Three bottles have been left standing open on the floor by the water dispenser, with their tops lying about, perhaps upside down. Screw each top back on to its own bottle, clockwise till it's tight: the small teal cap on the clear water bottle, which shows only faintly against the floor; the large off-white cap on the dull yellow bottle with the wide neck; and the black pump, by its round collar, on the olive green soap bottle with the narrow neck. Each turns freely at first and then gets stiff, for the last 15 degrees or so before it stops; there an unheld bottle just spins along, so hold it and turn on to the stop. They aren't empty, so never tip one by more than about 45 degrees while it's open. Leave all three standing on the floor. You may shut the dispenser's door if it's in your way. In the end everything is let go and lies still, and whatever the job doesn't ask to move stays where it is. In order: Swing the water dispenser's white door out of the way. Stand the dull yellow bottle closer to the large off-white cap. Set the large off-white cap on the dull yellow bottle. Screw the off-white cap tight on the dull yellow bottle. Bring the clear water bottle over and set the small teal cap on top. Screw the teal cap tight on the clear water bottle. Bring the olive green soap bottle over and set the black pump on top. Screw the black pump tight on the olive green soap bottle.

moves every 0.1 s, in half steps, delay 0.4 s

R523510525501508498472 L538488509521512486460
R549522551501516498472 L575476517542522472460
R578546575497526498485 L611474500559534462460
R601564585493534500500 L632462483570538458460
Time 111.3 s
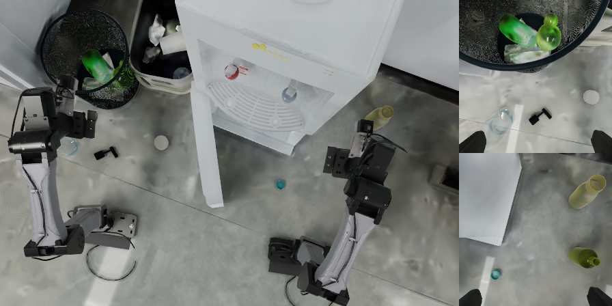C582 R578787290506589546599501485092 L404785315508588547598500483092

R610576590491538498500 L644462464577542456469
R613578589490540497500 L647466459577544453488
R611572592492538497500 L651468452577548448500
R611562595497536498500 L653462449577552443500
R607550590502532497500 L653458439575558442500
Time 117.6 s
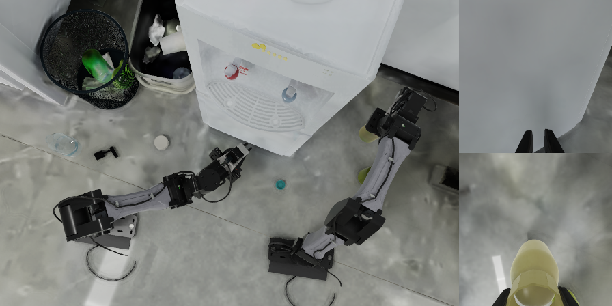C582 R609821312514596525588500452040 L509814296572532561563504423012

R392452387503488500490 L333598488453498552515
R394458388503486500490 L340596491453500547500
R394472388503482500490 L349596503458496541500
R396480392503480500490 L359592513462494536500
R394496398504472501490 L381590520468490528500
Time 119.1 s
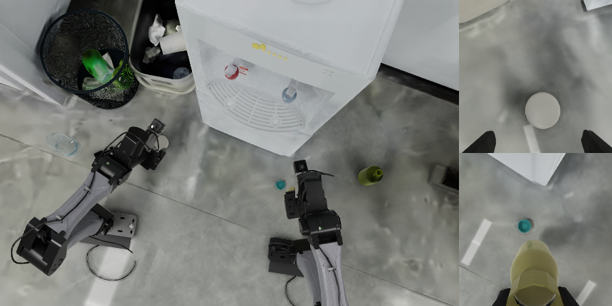C582 R544816263492595529596500527040 L444843306532584544578503438075

R416506491510456507490 L498518486490502500500
R433510492508464506490 L497516488490502500500
R443516489505468504490 L496512489493502500500
R465510493504482505490 L499506492
R478500496505490506490 L499504492
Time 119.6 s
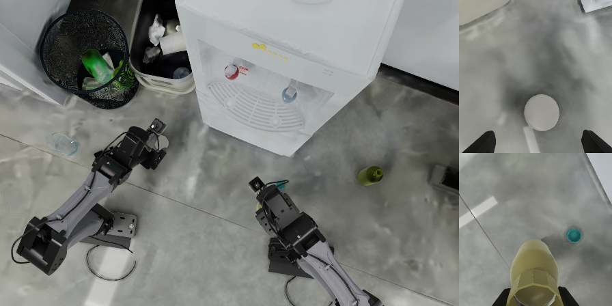C582 R526819256479595524576500564040 L445844306533584543578502437075

R487492500507496508490 L499502494
R490492500507496508490 L498502496
R490492500505496506490 L498502496
R491492498505498506490 L498502496
R491492498505498506490 L498502496
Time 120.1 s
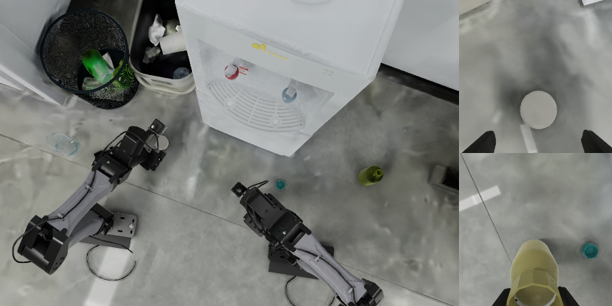C582 R520823255479596520568500573040 L445845305534585540577499437075

R496492499505498506490
R497494500504500505490
R500494500
hold
hold
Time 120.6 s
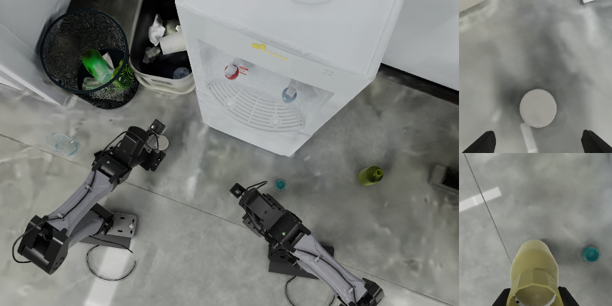C582 R519823255477595521567499575040 L444845305533585540577499437075

hold
R495510504500502503490 L511510519507500498500
R491520505502500504490 L523522535513498493500
R491528505 L526538538510498493500
R494530505 L525542539510498493500
R495526504 L523530535510498493500
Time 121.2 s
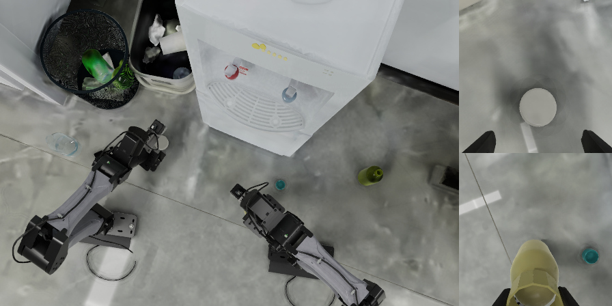C582 R519822255476594522567499575040 L444845304533586539577499437075

R495524504 L523526533510498493500
R497518500500500503490 L516518525508498496500
R498516499500500500490 L512516517504498498500
R498508499 L509506515505498496500
R500504500 L510500513505498496500
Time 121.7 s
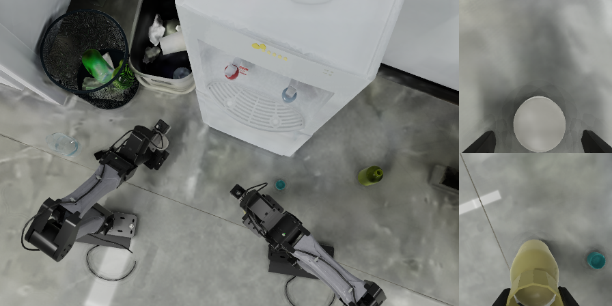C582 R519829255476594522567499575040 L446856307532587538577499436075

L510498513505498496500
L510496513505498496500
L509496515505498496500
L510494513505498496500
R500500500500500500525 L509496512505498496460
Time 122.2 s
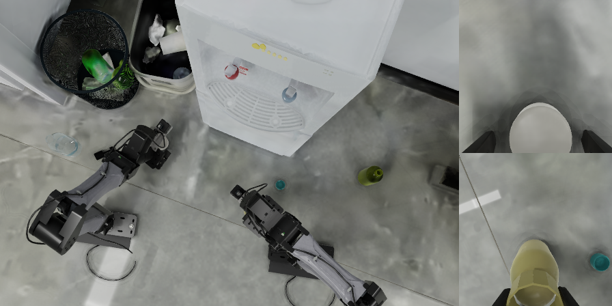C582 R519831255476594522567499575040 L446859307532587537577499436075

R500500500500500500525 L505494509504498498460
R500500500500500500523 L502496507504498498460
R502502497 L499498504501498498460
R504504495 L500498503500498500460
R504504495 L498500499500498500460
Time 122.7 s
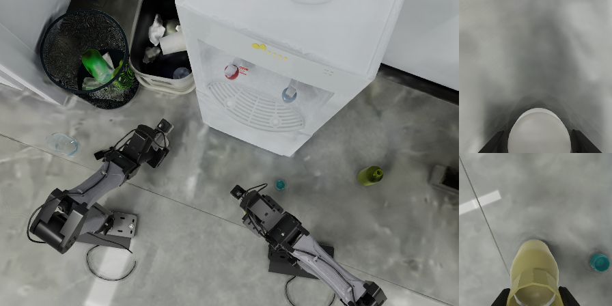C582 R518831255475594523567499575063 L447859308533586539577499436045

R504504498
R524488478490500490500 L487486485492498507490
R546470460485500483500 L473470469483496512490
R537434445486484492500 L505438461488502509490
R519406439490468503500 L545404461499508502490
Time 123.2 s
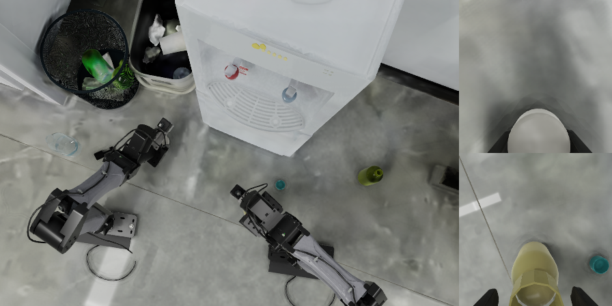C582 R518831256475594523567499575064 L447859309534585540577499437044

R499412416493442512500 L585406439504522498490
R493436391493422512500 L596422417503528500490
R497466372491408511500 L594440401499534504490
R504476370493406512500 L589444397498534506490
R508476378493410515500 L593436402501536506490
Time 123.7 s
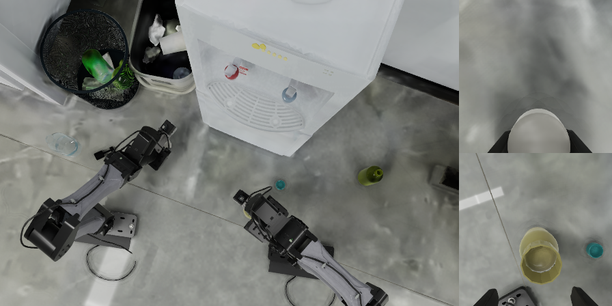C582 R521821251473594519561501579064 L453850304535587536574498433044

R510476382495414514500 L595436406502538507490
R510474389491416511500 L597440410502538507490
R506468394491418511500 L595438412502538507490
R507468415491432508500 L595434416503536502490
R508468430492444507500 L594430421503536500490
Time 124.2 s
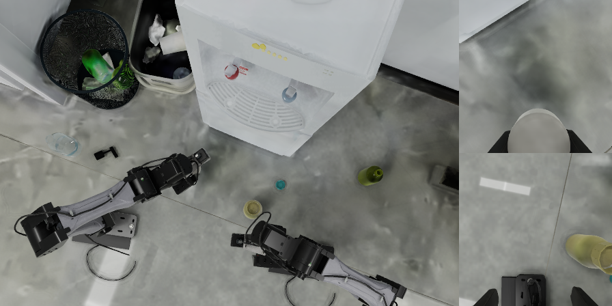C582 R519813227456590497504505600064 L479836281547585524548498412044

R510478457493466502500 L583436428504534498490
R508486473496482499500 L577442433504532495490
R507490485497490498500 L558464441502528497490
R506492489497494498500 L546480450503522500490
R505492494 L524492468502516501490
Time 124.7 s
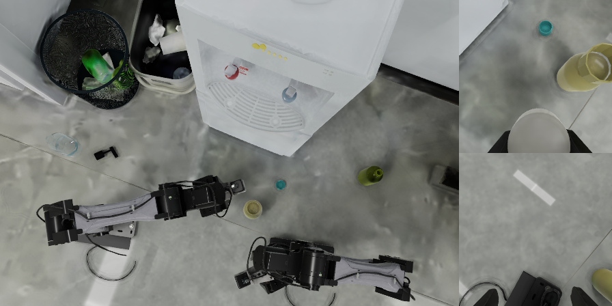C582 R520809212455586476462506592064 L503823263555583512524498403044

R505492494 L511494483500510503490
R504492495 L502490494502508501490
R504496495 L501488496502506501490
R502498497 L501488496502506501490
L501488496500506500490
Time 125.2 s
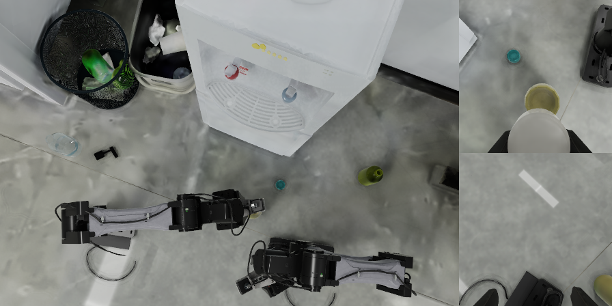C582 R520809211456586475459506591064 L512819255558581507513499401044

L501490496
L498498496
L497500498
hold
hold
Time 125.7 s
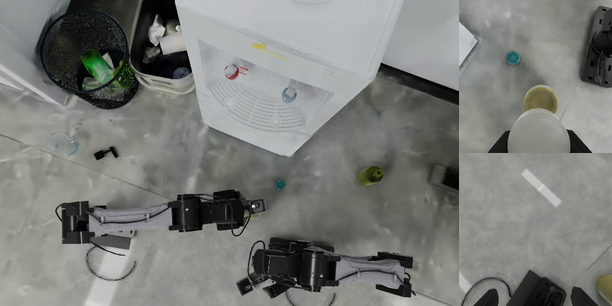C582 R521808210457586473459508591064 L512818255559581507512500401044

hold
hold
hold
L516502502
L532504504
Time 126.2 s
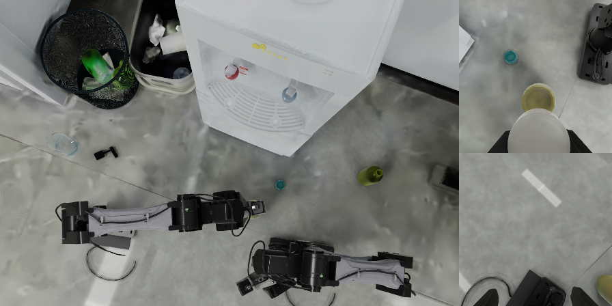C582 R521808210457586473458508591064 L512818254558581506510500401044

L538506504
L532508504
L517504501
L509498502
L504498501
L504498501
hold
